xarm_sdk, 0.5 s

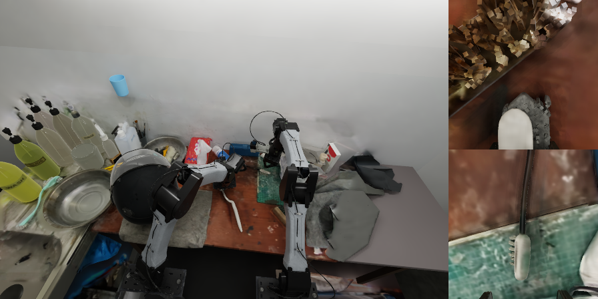R 507 -184 91, 10 16 -98, 96 -28 5, 47. L 411 26 18, 40 9 -91, 19 -98 -1, 34. Camera -119 0 837, 68 3 -73, 8 -100 3
right.set_servo_cartesian([507.0, -183.7, 90.6, 177.1, -10.4, 74.3])
right.set_gripper_position(429)
left.set_servo_cartesian([411.3, 25.6, 18.5, -179.3, -24.3, 10.7])
left.set_gripper_position(314)

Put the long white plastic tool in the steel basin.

right.set_servo_cartesian([507.0, -183.7, 90.8, 177.1, -10.4, 74.3])
right.set_gripper_position(425)
left.set_servo_cartesian([405.6, 56.5, 115.9, -179.9, -23.9, 10.9])
left.set_gripper_position(0)
